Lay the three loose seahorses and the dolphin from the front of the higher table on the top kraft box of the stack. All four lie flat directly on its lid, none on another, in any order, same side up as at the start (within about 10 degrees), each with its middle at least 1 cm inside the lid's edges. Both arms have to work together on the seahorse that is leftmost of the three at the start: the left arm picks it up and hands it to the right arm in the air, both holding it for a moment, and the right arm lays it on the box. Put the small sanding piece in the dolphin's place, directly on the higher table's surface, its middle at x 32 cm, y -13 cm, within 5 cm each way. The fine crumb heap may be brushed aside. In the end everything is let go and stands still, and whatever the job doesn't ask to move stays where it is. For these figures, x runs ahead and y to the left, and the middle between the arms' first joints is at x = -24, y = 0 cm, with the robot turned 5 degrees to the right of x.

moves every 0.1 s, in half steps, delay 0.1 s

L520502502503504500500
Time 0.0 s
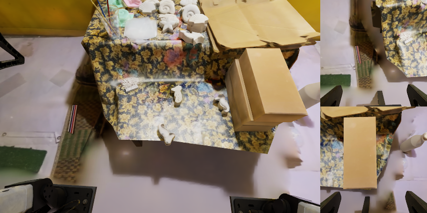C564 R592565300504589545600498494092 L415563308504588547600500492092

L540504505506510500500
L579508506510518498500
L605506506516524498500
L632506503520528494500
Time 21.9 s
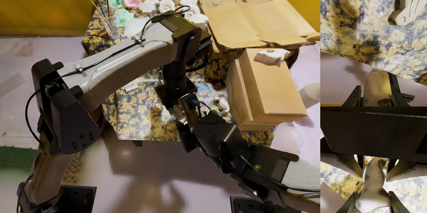C564 R514613294459557571586500550044 L511614300510596473592501539045

hold
L499486504505500494500
L495472511510500487500
L489452526514500483500
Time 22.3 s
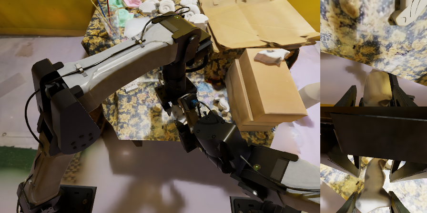C564 R514613294459557571586500550044 L511615300510596473592501539052

L481434540516500480500
L481442543514500483500
L486456539511502488500
L496472524507502493500
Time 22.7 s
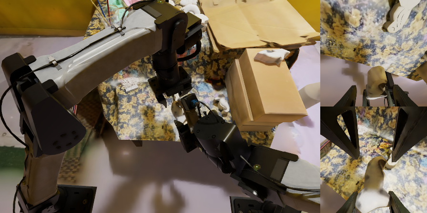C564 R514613294459557571586500550044 L508608305517596480591492540052

L503478514505504494500
L503490506
L503494506
L503496506
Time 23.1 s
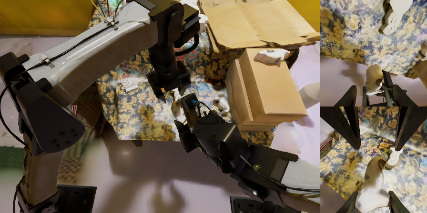C564 R514613294459557571586500550044 L508606307519596481591489539052

L503496506
L503496506
L502498504
hold
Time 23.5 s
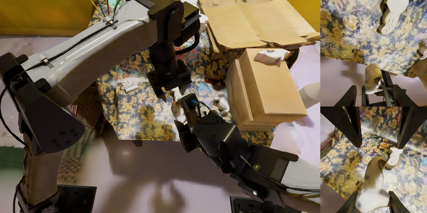C564 R514613294459557571586500550044 L508605307520596482592488538052

L499506501
L500506500
L500506500
L500506500
L500506500
L500506500
L500504500
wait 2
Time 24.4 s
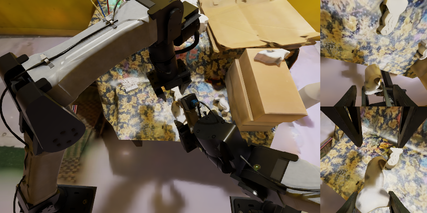C564 R514613294459557571586500550044 L508605308520596482592488538052

hold
hold
R514490505500504500500 L480496498
R530480509500508500500 L462492494
R558460517500514500500 L425492492501502501500
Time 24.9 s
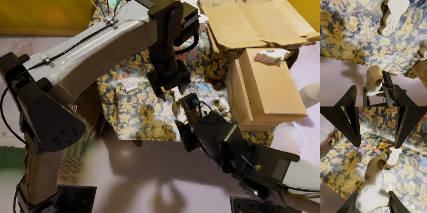C564 R515612295460558571587499549044 L507606308519596481592490538052

R577444523501518501500 L404474497508508497500
R597424531503522503500 L408472512528532502500
R608416534504524501500 L424484525545556507500
R616416535504526501500 L436508533557574513494
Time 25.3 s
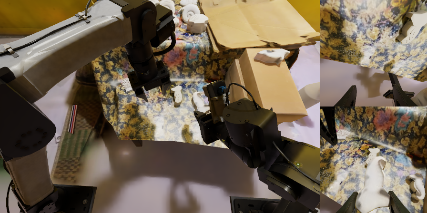C564 R531604299470559575593499537044 L494607309517597484594490533052

R618420535504524501500 L435522537560582515494
R624436535501524501500 L430522542563584512489
R627448535500522500500 L426518543564584511492
R627464535499520499500 L423516543564584505500
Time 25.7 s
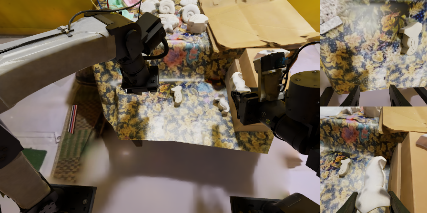C564 R555590305487557581599500516044 L487613317514598510599486493041

R627474535499516499500 L428516539562584501500
R618486535497514500500 L432520534559586495500
R610496532494510500500 L439524527555588491500
R575514535496504502500 L450526518549590483500
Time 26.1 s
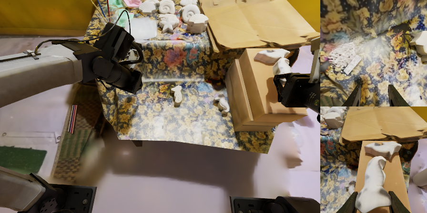C564 R581585311503556583600500497044 L475618329527589537588493454039

R548526537499500501500 L461528512546594475500
R515542531497494500500 L476520505540590469500
R502554521494494500500 L490518499534586466500
R495564509492494503500 L507524484522572471500
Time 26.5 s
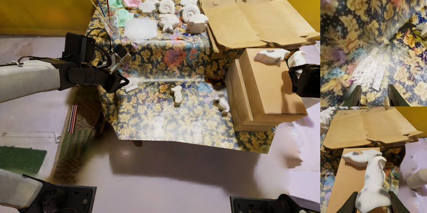C564 R590585317506553585600499493044 L464622338551574544566499425039

R494576497487496505500 L513518477516560474500
R493566493487498505500 L521498478514542480500
R494554492487498505500 L522486485512528484500
R496544493489498503500 L520480491510516487500
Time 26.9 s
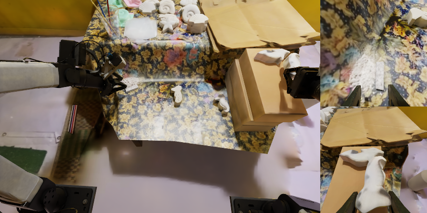C564 R590589318505553585600499494044 L462628337566568533547498412039

R496542493489498503500 L517484494507510490500
R496544493489498503500 L513486495504508493500
R496544493489498503500 L511488494503506494500
R496536496492498503528 L508492494503504494500
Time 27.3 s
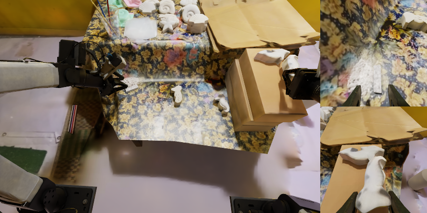C564 R590591318505555584600499494044 L464626336570564531542499409039

R497520497496498502528 L506492497
R499508499497500500515 L504496496
R499506499 L501500496
R500504500 L501500496
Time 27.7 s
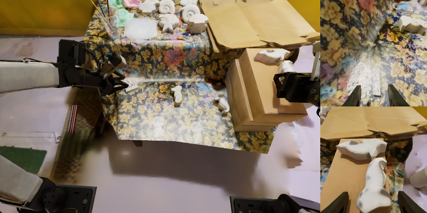C564 R589594318504556582600500495071 L465625336572562531540499408039

L500500497
L498500496
L500500497
L500500497
L500500497
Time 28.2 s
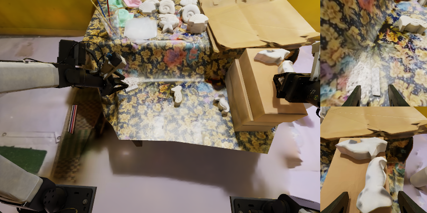C564 R589595318504557582600500495071 L465625336572562531540499408039

hold
hold
L500496500
L501496501
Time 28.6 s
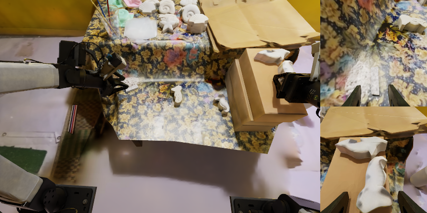C564 R589595318504557582600500495071 L465626336572563531540499408039

R501480493 L509514503
R501464484 L516532504
R502432483506500500500 L518550504
R502408483510498498500 L521568498492498503500
R489406495514506497500 L518578495487496505500
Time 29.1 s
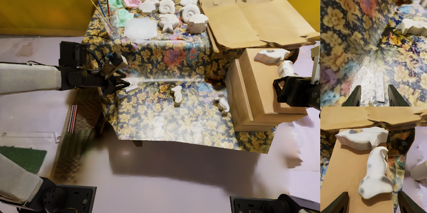C564 R589594313503563578600501495071 L466626338573559535540504409039

R472420501515510495500 L515574495486496506500
R451446503510522498500 L510558495487496505500
R445460503506536500500 L504544496487498505500
R437464506506552503500 L501534496490498505500
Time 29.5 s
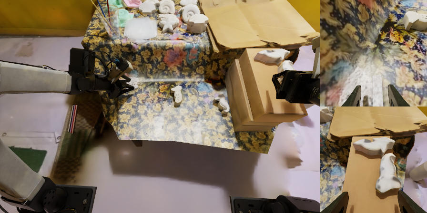C564 R581588312505562578600499494071 L469632338572560534541503409039

R434468509506564503500 L501532496490498505500
R431474512507574504518 L500532497490498505500
R428474515511582505518 L501532496492498503500
R433482519519588507508 L500526497494498503500
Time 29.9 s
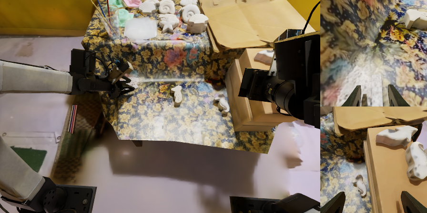C564 R563590312522570568597492477084 L469634338572561533541501409039

R437492523524592509500 L500512500
R447514524529592513500 L500504503499500501494
R448528526533590517500 L500502503500500500494
R467554524533586520500 L501500501500500500488
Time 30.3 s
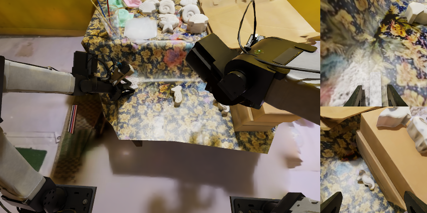C564 R552596312550570550580483443089 L469637337571563532542499409035

R482574522532582519500 L502498504503500500488
R499582516527572518500 L502498504503500500488
R502580513523564516500 L500498503503500500488
R506568511519554515500 L497482500500500500489
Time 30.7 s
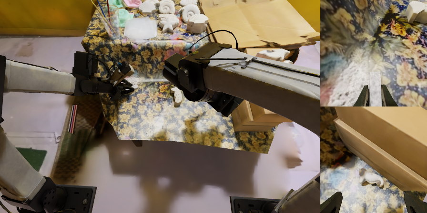C564 R549610313564569533555489417089 L469637337571563532542499409018

R506560511515548514500 L493468499500500500491
R505548510513538512500 L490440502501500499492
R503538508512530511500 L486416503504500498495
R500520508510520507500 L489404514511502497504
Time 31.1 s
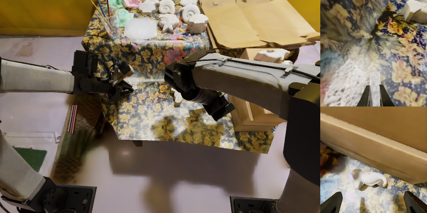C564 R551621313567571521536494407089 L468636335570566528542494409014

R496508510509514505500 L491402524517502497500
R496502510509508505500 L491426521517502497500
R497498511507506504500 L491448516514502497500
R499498510506506503500 L490462510511502497500
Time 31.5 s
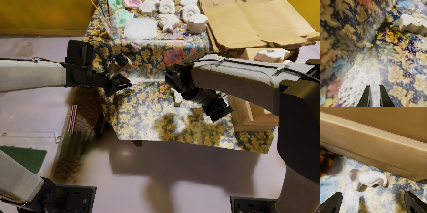C564 R551623313567572519531496405089 L468628336570565529541495409014

R499498510506506503500 L492462512511500497500
R499498510506504503500 L492462512511500497500
R500500506 L492462512511500497500
L493466510510502495500
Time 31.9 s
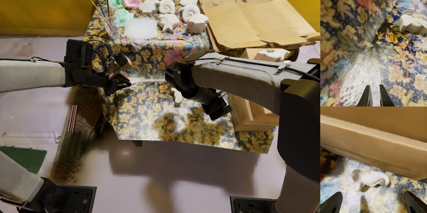C564 R551623314567572519529498404089 L468627336570565530542497409014

L497478506506502497500
L501490501
hold
hold
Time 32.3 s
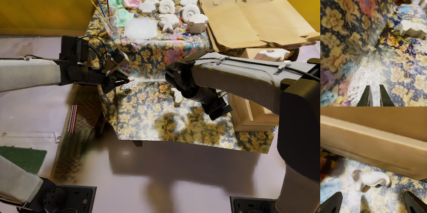C564 R551623314567572519529499404089 L467623337571563531541499409014

hold
R500506500501494493500 L514488508500496500500
R503514500505488486500 L526478516500492500500
R507522498505484477500 L549456533500484500500
R517530491502482472500 L571442545499476501500
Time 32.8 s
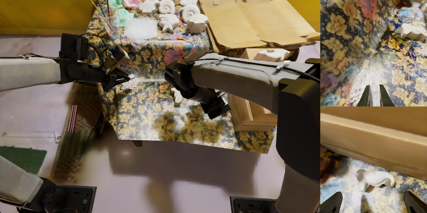C564 R550624316566572522529502404089 L468622339571562532542500409014

R519536488498484476500 L589426560499468501500
R524534489497488483500 L597418569496460502500
R524532492494490486500 L601428579493452502500
R525532491493492487500 L604448585489448503500
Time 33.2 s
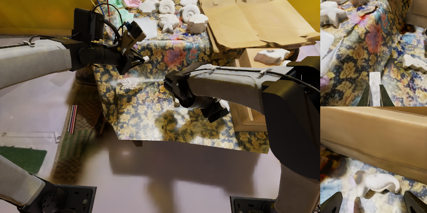C564 R552630317570566528534504406089 L485603348569559542550503413014

R528532491491494486500 L609490592485446505500
R531532491490494488500 L610514596485446508500
R525522488491494489500 L607524596487446507500
R521512484491494489500 L603526592492448506500
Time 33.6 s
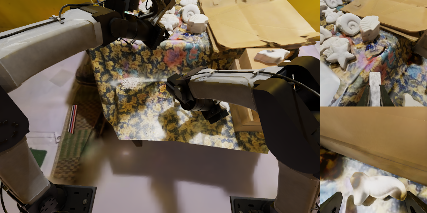C564 R553634318570565529535504406089 L506592361560560552565501424014

R517506485491494489500 L579540580493456504500
R515506487493494490500 L559558569496462504500
R514506485493496490500 L530578550495472506500
R514506485493496490500 L514590538495480506500
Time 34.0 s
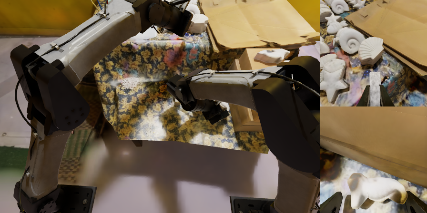C564 R554635317571565529536503407089 L521591372552560560575500434014

R511504488494496492494 L505590521493484507500
R508502491494496495494 L503582514495488506500
R504500496497498497488 L503572508496490504500
R501500499499500499488 L500576503492492509500
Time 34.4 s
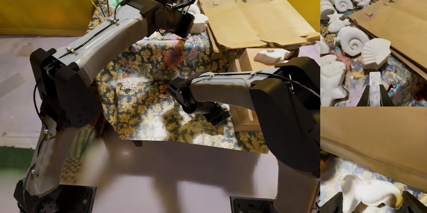C564 R556636316572563529537499407081 L522595375551559563578500438014

R499500499500500500488 L499574499490492510500
R499500499500500500488 L499564499492492509500
R496486499501500501494 L497564500492492509500
R493472499501500501494 L497564500492492509500
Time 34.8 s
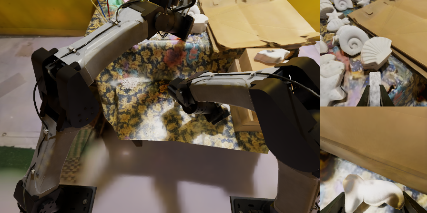C564 R556636316573563528538498407074 L522596375550560563578500438014

R486450500503500503494 L500558500493494507520
R478430509506502505504 L503552500495496506520
R468422519513502510500 L504538498496498504512
R464426524519502515500 L501518499
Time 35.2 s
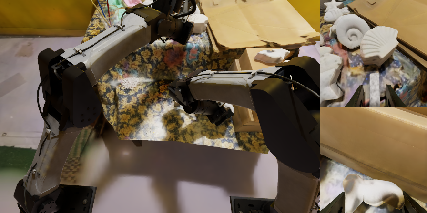C564 R557632313576561523537489408074 L522603375546563562580500440033

R469442521519502515500
R474456516517502514500 L501492501
R478466515516502512500 L500492500
R478468515516502512500 L500492500
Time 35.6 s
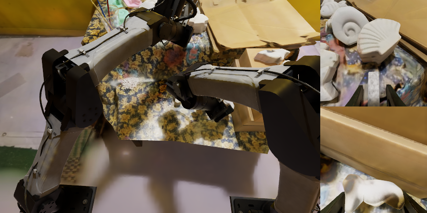C564 R556627314576561524538490408074 L522605375545564562580501440034

R478468515516502512500 L500492500
R478468515516502512500 L500492500
R483472512513502512500 L500492500
R492482506509502508500 L500492500
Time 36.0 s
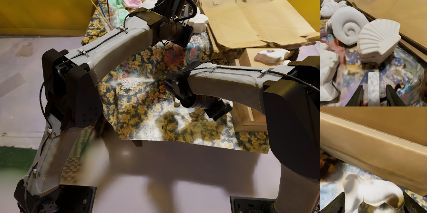C564 R554625315574562527538496407074 L522605375546564562580501440034

R496494502 L500492500
L500492500
L500492500
L500492500
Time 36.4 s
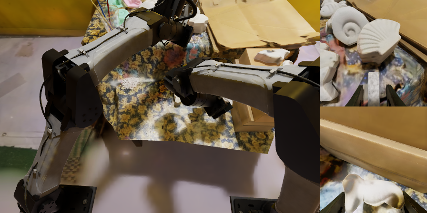C564 R553623316573563528537499407074 L522605375546564562580501440034

L500494500
R497482500499496499500 L497478497
R493462502 L493462493
R487420502500490500500 L485444486
R482388505501488501500 L480420484
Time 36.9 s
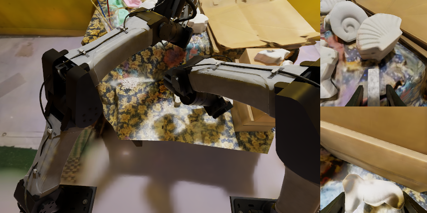C564 R553620315573563528537497407074 L521606374544566561580501440034

R489354497503482503500 L455414463504498496500
R498342493503478503500 L433418445506496497500
R546366469501474499500 L412424428506496497500
R586396449500472497500 L390432421503494497500
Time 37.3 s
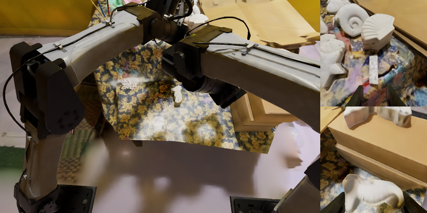C564 R551597314568564535544502410074 L516599367544566561580501440034

R624440430494474489500 L389444428500492500500
R645472425488476483500 L398448439501492499500
R627508441484480479500 L425460457501494499500
R603528457480480478500 L444472469
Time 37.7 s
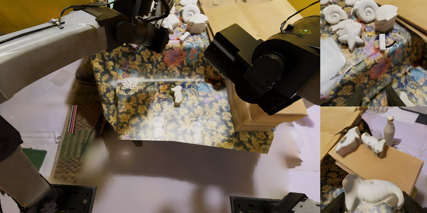C564 R568583304561565546552512415074 L500591354542567562583501444034

R567548481478484479500 L466482484
R545562493477488481500 L477490492
R525564496478490485500 L486492498
R518560492480494486500 L486490498
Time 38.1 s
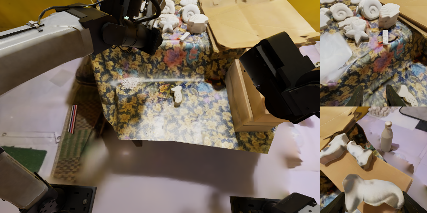C564 R578587302561563549557508418074 L496590352541567562583501445034

R514544491484496491500 L486488498
R514532491488498492500 L490488499
R513526493490500493500 L496490499
R513522493490500493500 L499496499
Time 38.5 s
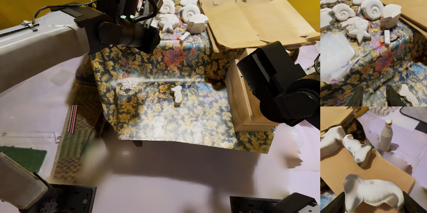C564 R579591302561563548559504419074 L494589352541566563584500445034

R513522493490500493500
R513522493490500493500
R508518494491500495518
R506512497496500496518
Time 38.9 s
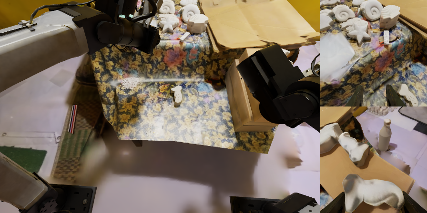C564 R580593301562563546559501419077 L494588351541566563583500445034

R504508498497500497511
R503506500
hold
hold
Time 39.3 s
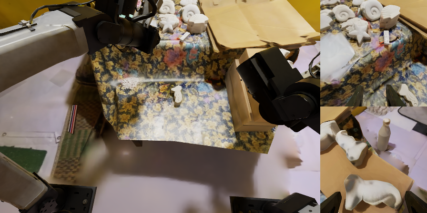C564 R580594300562563546559500419091 L494588351541566563583500445034

hold
hold
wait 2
R496482496 L487498490500498500500
R488464492 L474496481499496501500
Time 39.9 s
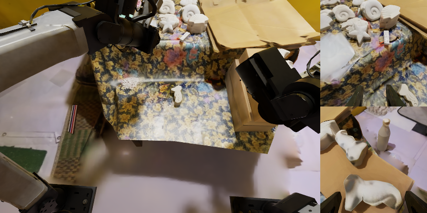C564 R580594300563563545559499419091 L494589351541566563583500445034

R480442492 L447486466497490503500
R472420501511500505500 L429476455497486503500
R452436513510492512500 L406470442497482503500
R436460524505484518500 L395468436496480502500
